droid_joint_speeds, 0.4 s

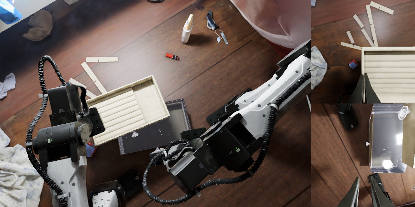R joints 96 75 75 -80 6 28, -7 -10 193, 8 18 -98, 92 -39 1, 24. L joints -22 68 66 -74 -3 -10, 214 172 181, 26 -4 -96, -21 -98 -1, 3. Camera 46 56 856, 15 -10 -98, -56 -83 0

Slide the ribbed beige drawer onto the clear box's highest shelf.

[0.00, 0.00, 0.00, 0.00, 0.00, 0.00, 0.73, -0.43, -0.14, -0.09, -0.06, -0.04, -0.22, 1.00]
